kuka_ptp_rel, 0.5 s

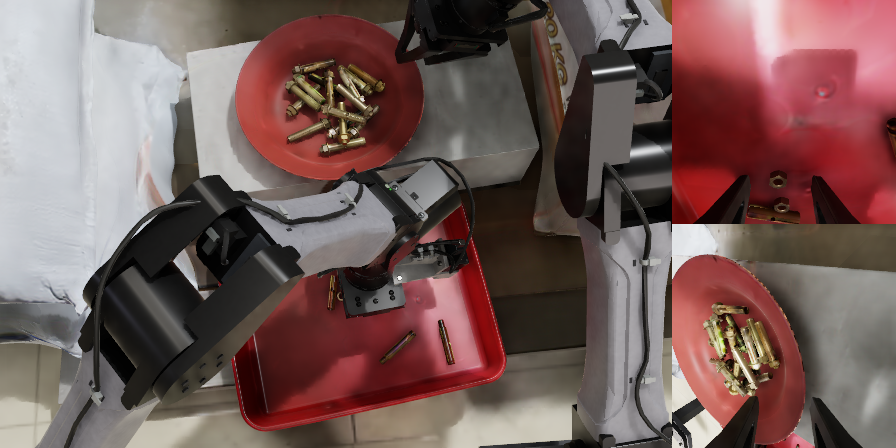R joints 5 137 122 -71 -30 -5, 472 -133 170, 1 51 -86, 19 -85 -50, 38. L joints -53 132 82 -40 1 29, 239 -55 21, -1 1 -100, -99 -13 1, 45. Camera 1 -13 907, 34 -1 -94, -7 -100 -1

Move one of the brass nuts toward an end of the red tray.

R: GRIP(38.9)
L: PTP_REL {A1 0.07, A2 0.50, A3 -0.08, A4 0.55, A5 0.09, A6 0.08}
L: GRIP(39.5)
